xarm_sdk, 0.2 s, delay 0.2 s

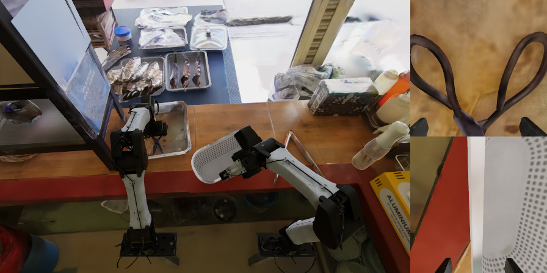R 262 -91 126, 24 20 -95, 82 48 31, 49. L 482 293 28, 18 3 -98, 17 -99 0, 85. Camera -130 33 923, 56 1 -83, 0 -100 -1
right.set_servo_cartesian([261.5, -91.4, 125.6, 162.2, -2.7, 121.1])
right.set_gripper_position(441)
left.set_servo_cartesian([481.8, 293.5, 28.2, 179.8, -10.3, 9.7])
left.set_gripper_position(762)

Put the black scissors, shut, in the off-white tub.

right.set_servo_cartesian([258.1, -96.2, 142.7, 162.1, -2.7, 120.8])
right.set_gripper_position(451)
left.set_servo_cartesian([480.8, 293.1, 17.1, 179.5, -10.1, 9.7])
left.set_gripper_position(754)
